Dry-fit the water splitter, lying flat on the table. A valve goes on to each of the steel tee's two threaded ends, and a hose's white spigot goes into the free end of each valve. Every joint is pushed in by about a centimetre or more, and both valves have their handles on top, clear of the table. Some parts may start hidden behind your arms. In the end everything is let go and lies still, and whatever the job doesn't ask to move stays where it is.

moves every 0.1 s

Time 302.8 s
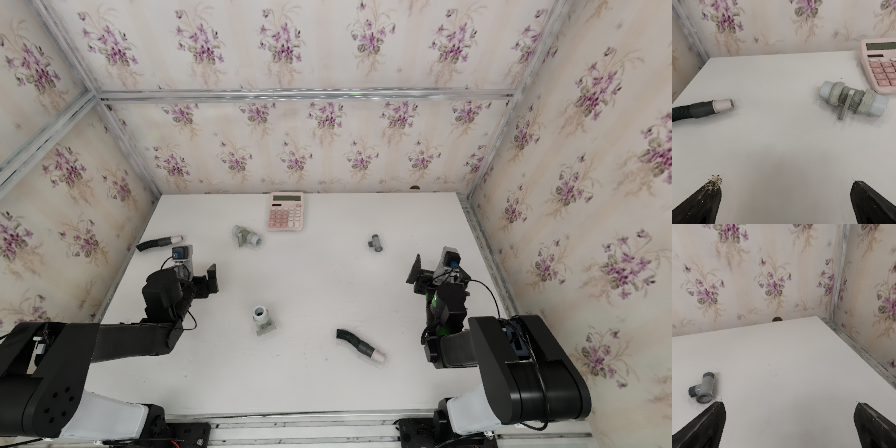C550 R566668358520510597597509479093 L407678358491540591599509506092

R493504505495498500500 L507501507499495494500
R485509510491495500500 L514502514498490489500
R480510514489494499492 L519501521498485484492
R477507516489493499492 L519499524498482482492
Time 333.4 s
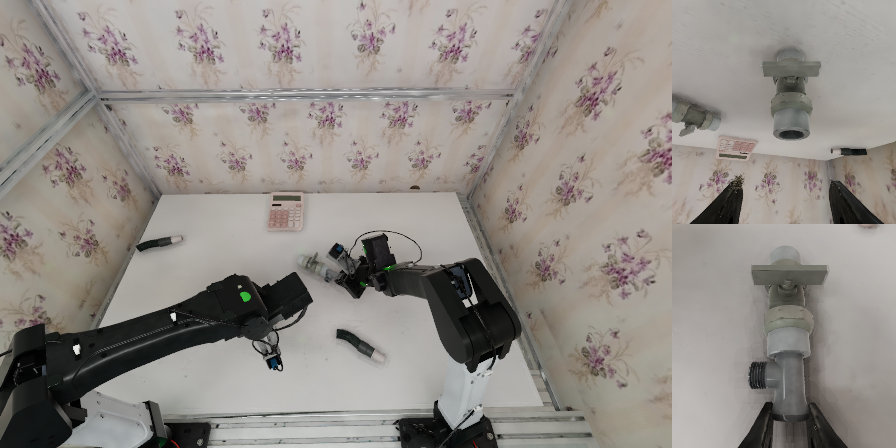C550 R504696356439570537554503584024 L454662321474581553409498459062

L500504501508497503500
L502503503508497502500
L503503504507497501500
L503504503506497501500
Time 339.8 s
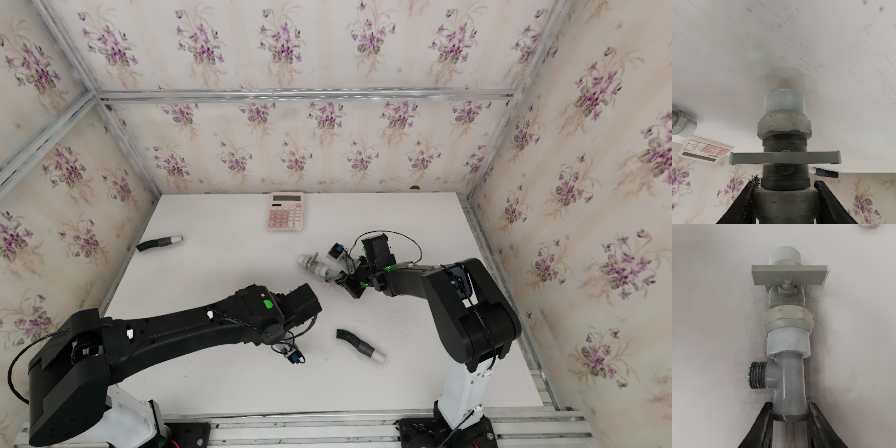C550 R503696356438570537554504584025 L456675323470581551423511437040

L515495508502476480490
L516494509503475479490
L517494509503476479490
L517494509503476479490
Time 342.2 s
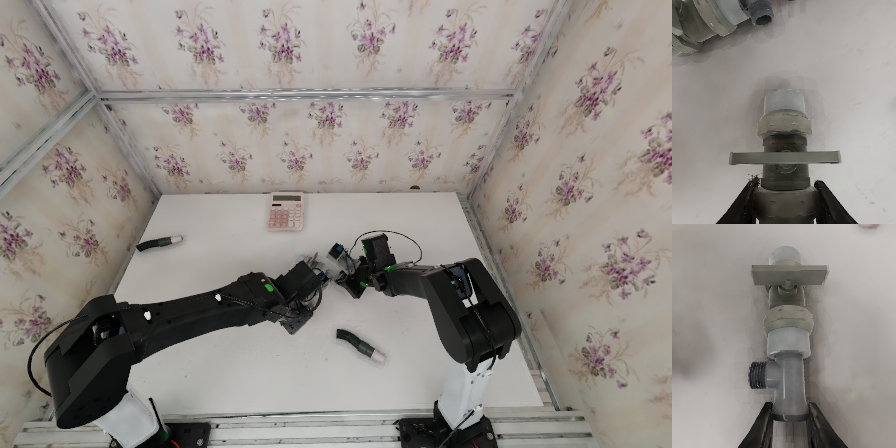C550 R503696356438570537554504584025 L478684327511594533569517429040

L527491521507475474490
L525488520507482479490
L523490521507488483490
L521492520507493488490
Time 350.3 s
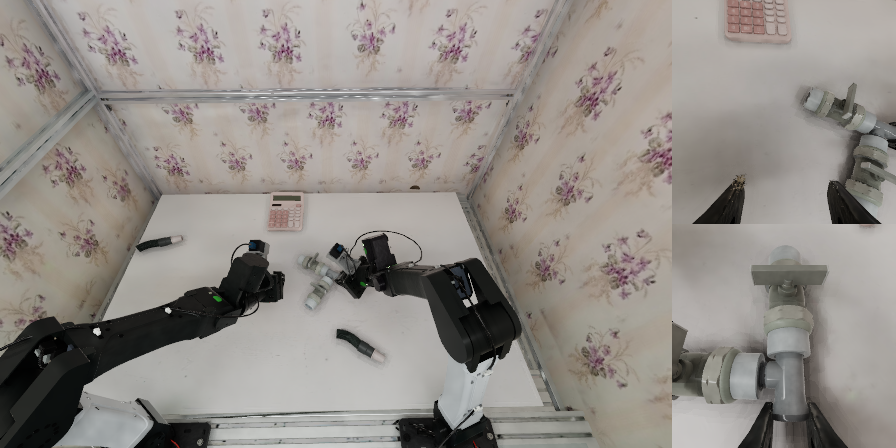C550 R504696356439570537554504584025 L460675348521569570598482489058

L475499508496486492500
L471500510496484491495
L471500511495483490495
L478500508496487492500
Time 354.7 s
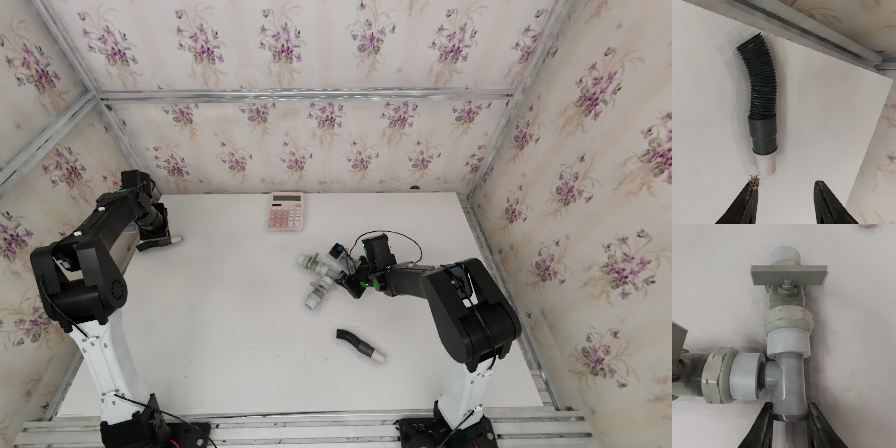C550 R504696356439570537554504584025 L368678393478588541478454586041

L498512498495497496500
L501512496495499497500
L502512496496499497500
L503512496496500497500
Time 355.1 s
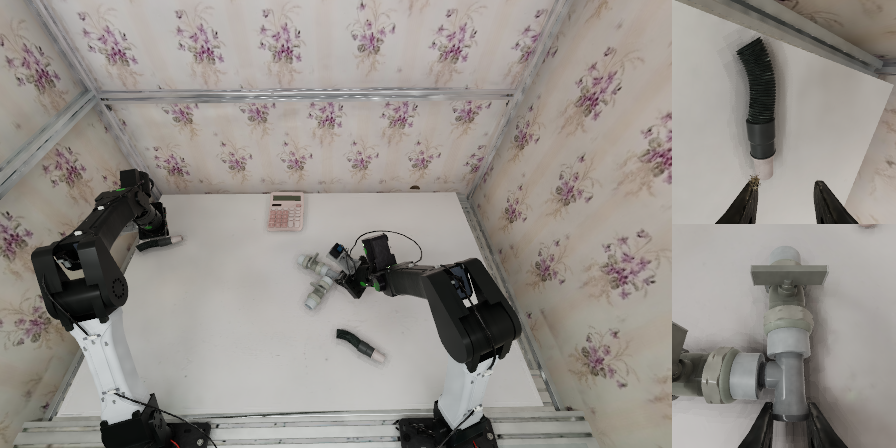C550 R504696356438570537554504584025 L367678393478589541476455586041

L503511496496500497500
L503512496496500497500
L502510496496500498500
L501506497497500499500
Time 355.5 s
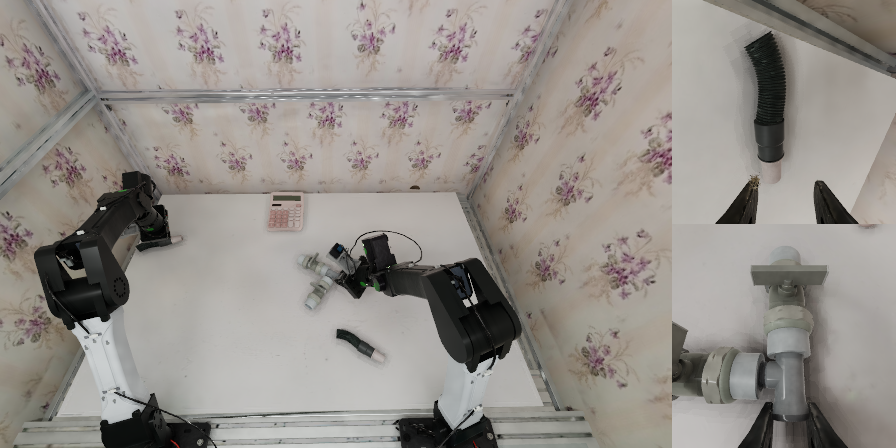C550 R504696356438570537554504584025 L368681392480590538476458587041

hold
hold
hold
hold
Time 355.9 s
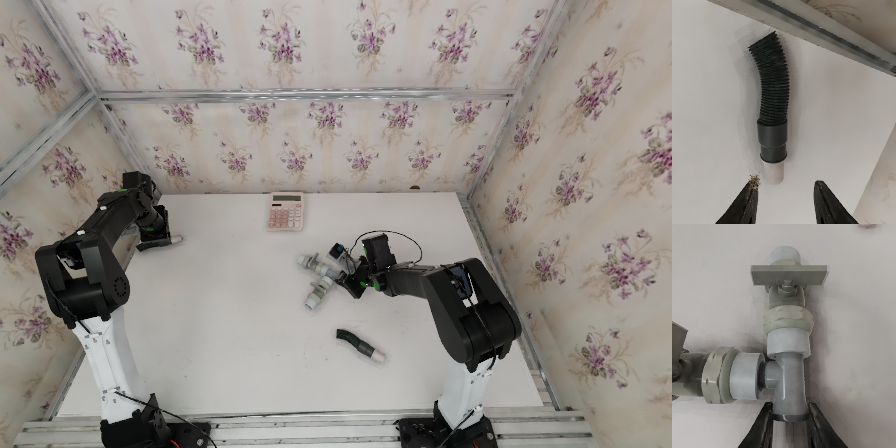C550 R504696356438570537554504584025 L368681392480591537476459588041

hold
L494509499
L489516498500501499500
L488519497
L489524497
L494524499
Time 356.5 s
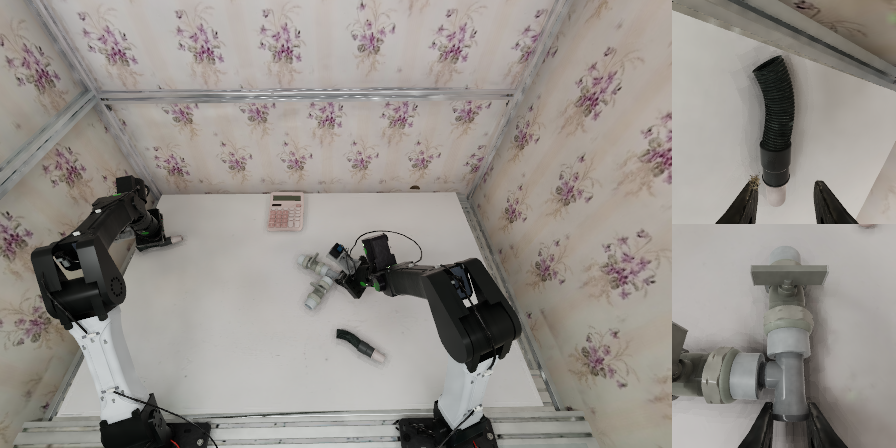C550 R504696356438570537554504584025 L363685391481591537473459587041

L497521502
L498518502
L498515501
L498515500
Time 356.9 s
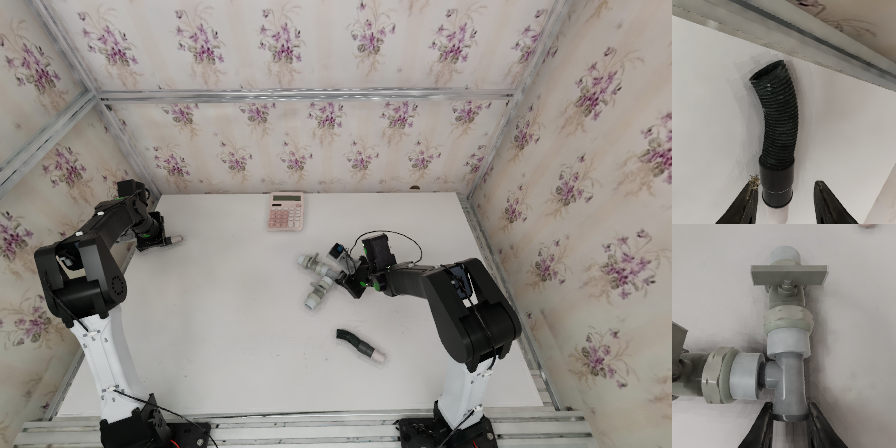C550 R504696356438570537554504584025 L362688392481591538474458587041

L498516500
L499517500
L500517500
L500514499
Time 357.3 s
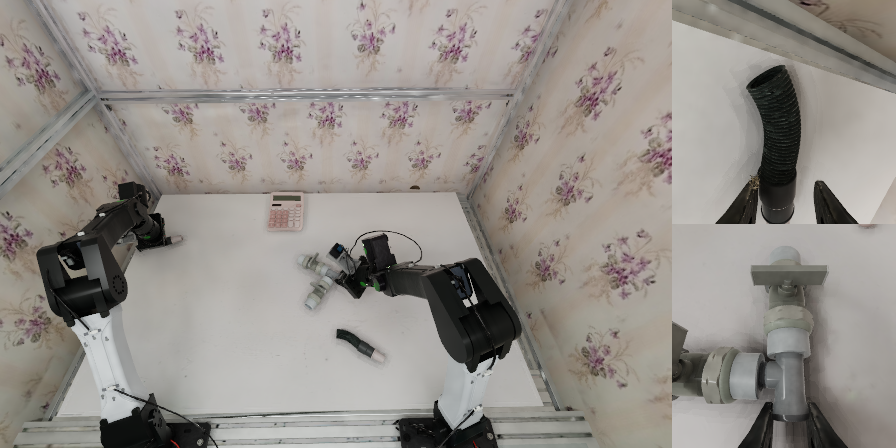C550 R504696356438570537554504584025 L361690393481591538474458587041

L501511498
L501509498
L501508498
L501508498
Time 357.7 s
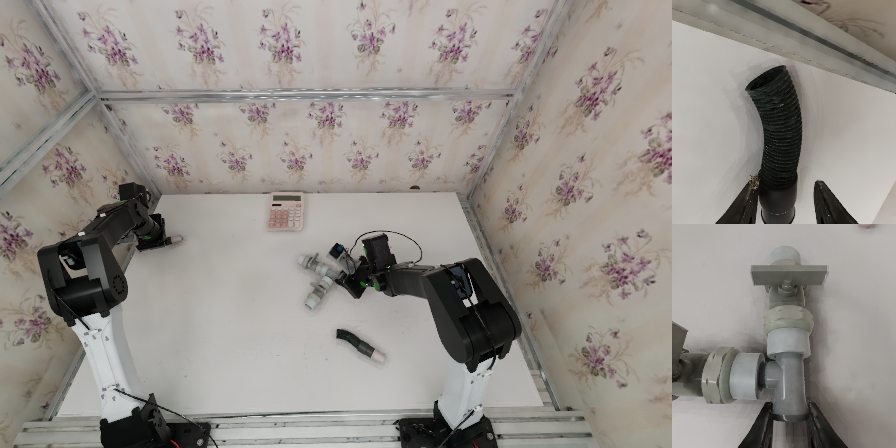C550 R504696356438570537554504584025 L361691393481591538474458587041

L501508498
L501507498
L501505498
L501503499
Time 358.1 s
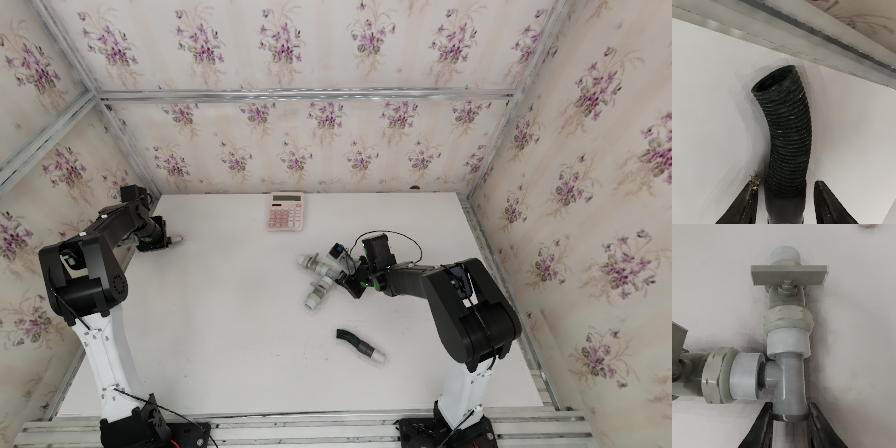C550 R504696356438570537554504584025 L361693392482591537476459588041

L500501500
hold
hold
hold
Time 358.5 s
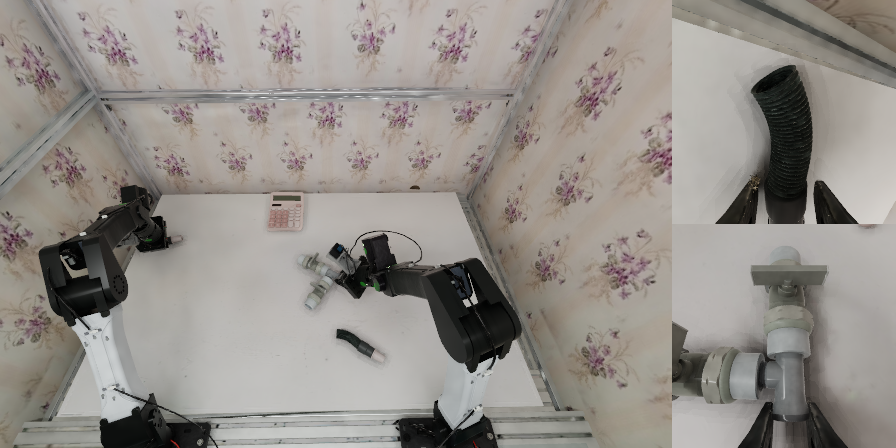C550 R504696356438570537554504584025 L361693392482591537476459588041

L500500500500500500460
L500500500500500500460
L500499500500499500472
L500499500500500500473
L500499500500500500473
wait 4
L500488500
L500477500
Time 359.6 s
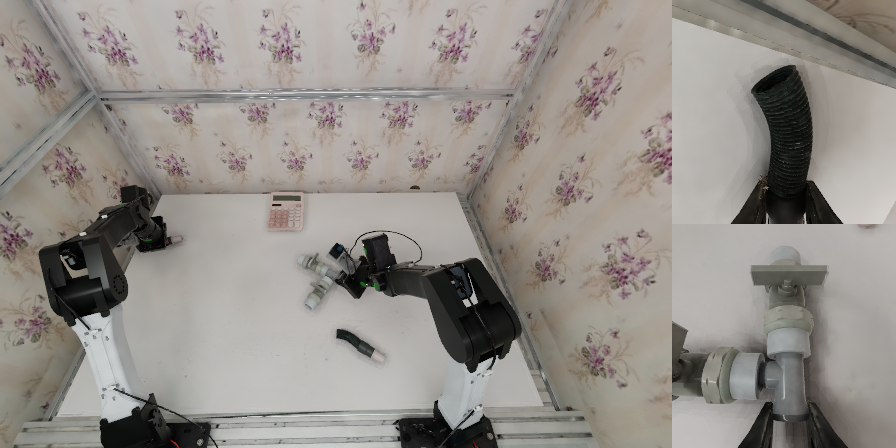C550 R504696356438570537554504584025 L362693392482591537476460588028

L514472499501503502490
L527468500502506503490
L539471498502509505490
L548469500503512506490
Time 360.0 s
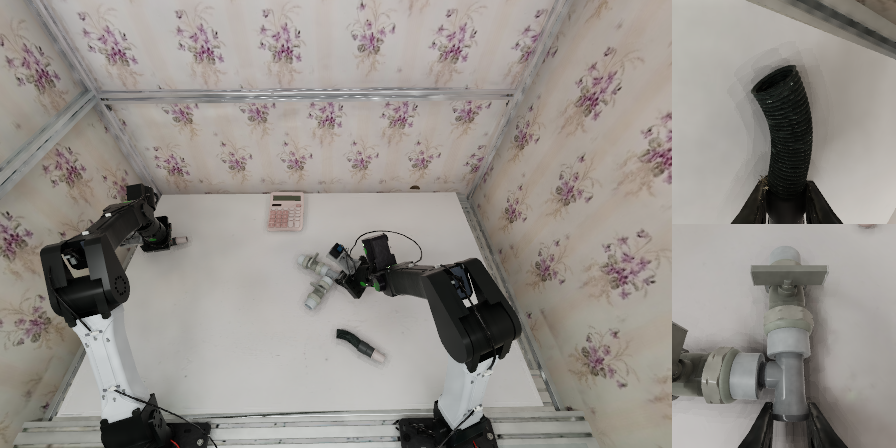C550 R504696356438570537554504584025 L369691390484592535481462591028

L549470502505513507490
L544472503506512508490
L540474503506511508490
L539474504507511509490
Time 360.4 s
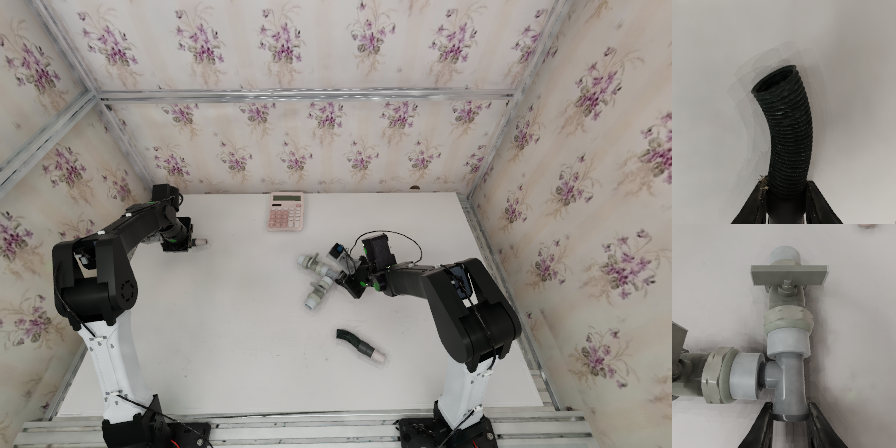C550 R504696356438570537554504584025 L385690389485592536495462593028

L541474504507511508490
L542474504507511508490
L541473504507511508490
L541474503507511508490
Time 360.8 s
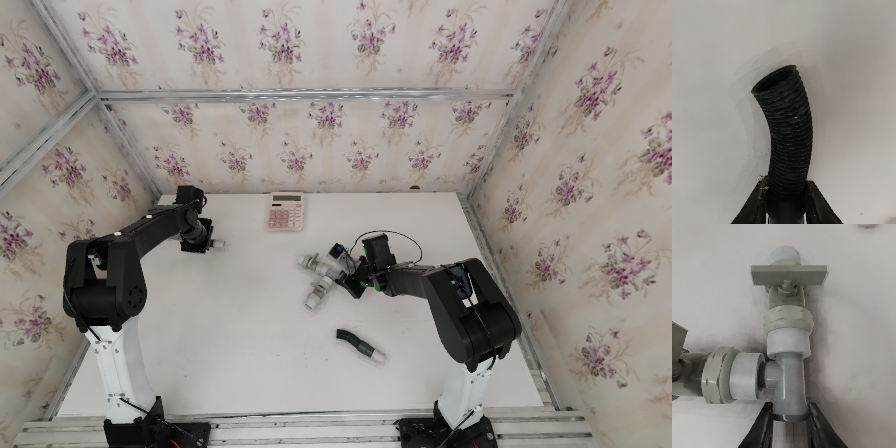C550 R504696356438570537554504584025 L401689389486591539509462592028

L541474502507511508490
L541475503507510507490
L541475503507510507490
L541475502507510507490
